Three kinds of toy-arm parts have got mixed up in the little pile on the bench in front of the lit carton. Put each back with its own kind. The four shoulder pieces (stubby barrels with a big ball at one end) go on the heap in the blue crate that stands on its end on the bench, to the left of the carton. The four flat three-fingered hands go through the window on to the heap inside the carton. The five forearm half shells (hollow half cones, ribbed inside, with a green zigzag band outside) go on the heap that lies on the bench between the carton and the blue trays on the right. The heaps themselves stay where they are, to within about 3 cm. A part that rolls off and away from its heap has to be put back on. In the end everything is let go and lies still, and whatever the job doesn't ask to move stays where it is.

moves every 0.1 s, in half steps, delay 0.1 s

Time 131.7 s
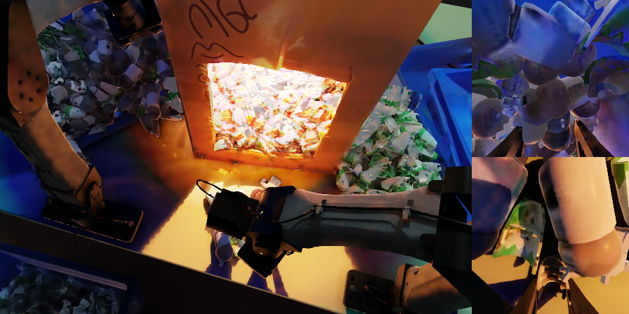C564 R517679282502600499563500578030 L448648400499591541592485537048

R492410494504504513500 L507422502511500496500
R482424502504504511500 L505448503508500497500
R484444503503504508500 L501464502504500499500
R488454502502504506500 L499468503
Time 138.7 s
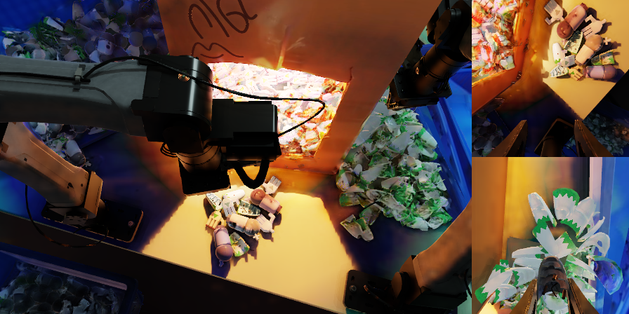C564 R586655355496599512599503510030 L493636310502599514518514402048

L566524490486542509500
L571526491484546508500
L559522493485538507500
L559534495485542507500
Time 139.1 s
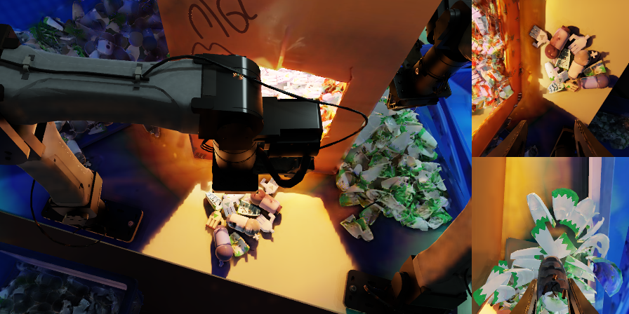C564 R586655355496599512599503510030 L504638309500600509498509400048

L566538495485548505500
L551532496487538504500
L544544494487540506500
L542544494489540504500
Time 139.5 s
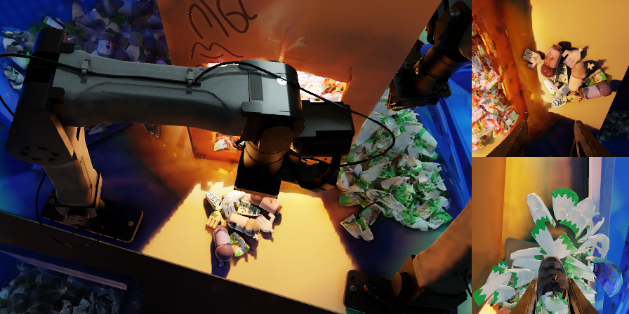C564 R586655355496599512599503510030 L513643309498600506480505402048

L541544497488538502500
L527548497489534504500
L518546498491530503500
L513544496491526503500
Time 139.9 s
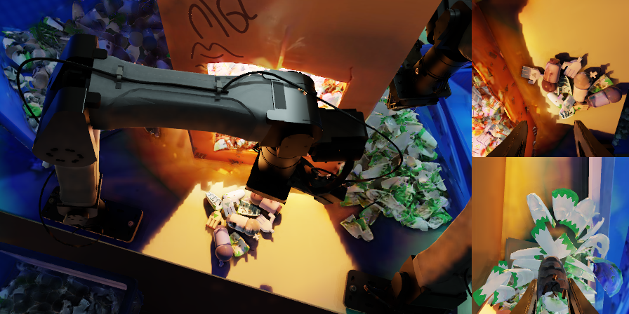C564 R586655355496599512599503510030 L519648308499600504464503407048

L503538495491518505500
L499540496492516507500
L494542496492514507500
L492548496492514509500
